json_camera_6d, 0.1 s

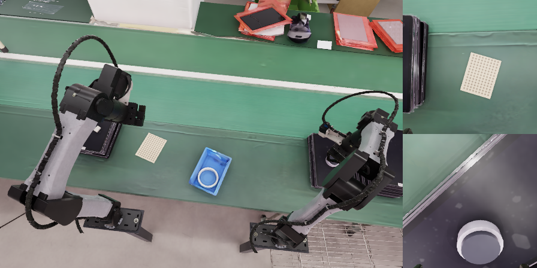R 524 76 903, -2 40 92, 76 -59 27, 71. L -237 -61 749, 2 4 100, 99 13 -2, 93. Camera 931, 2 -49 -87
{"right": {"position": [0.524, 0.076, 0.903], "rotation": [-0.649, -0.701, 0.295, 0.761, -0.588, 0.274], "gripper": 0.071}, "left": {"position": [-0.237, -0.061, 0.749], "rotation": [0.132, -0.991, 0.036, 0.991, 0.131, -0.022], "gripper": 0.093}}

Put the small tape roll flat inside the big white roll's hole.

{"right": {"position": [0.533, 0.080, 0.896], "rotation": [-0.643, -0.696, 0.320, 0.766, -0.575, 0.289], "gripper": 0.072}, "left": {"position": [-0.237, -0.061, 0.749], "rotation": [0.132, -0.991, 0.036, 0.991, 0.131, -0.021], "gripper": 0.093}}
